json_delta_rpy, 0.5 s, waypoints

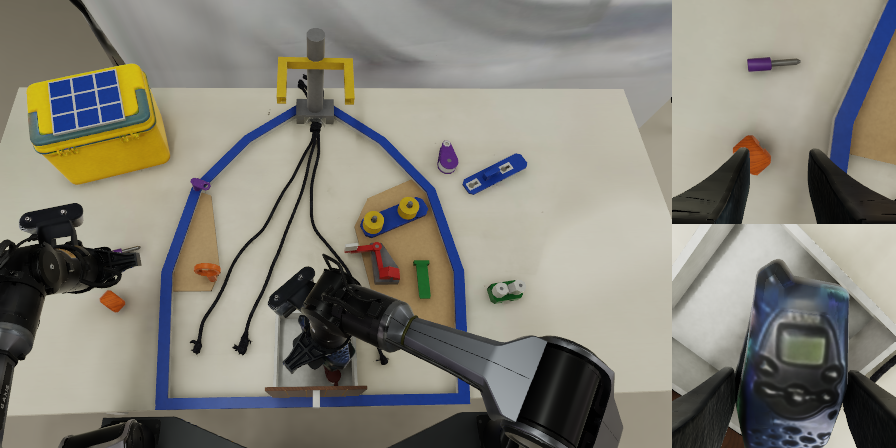R 157 -12 96, -3 -1 -100, 64 -77 -1, 58. L 261 352 151, 35 7 -93, 21 -98 0, 30. Camera 9 14 857, 42 -5 -90, -2 -100 5

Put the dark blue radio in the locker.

{"right": {"position": {"x": -10.0, "y": 41.0, "z": -3.4}, "rotation": {"roll": -0.1, "pitch": -1.0, "yaw": -9.9}, "grip": 0.47}, "left": {"position": {"x": 0.0, "y": -0.1, "z": -0.1}, "rotation": {"roll": 0.0, "pitch": 0.0, "yaw": 0.1}}}
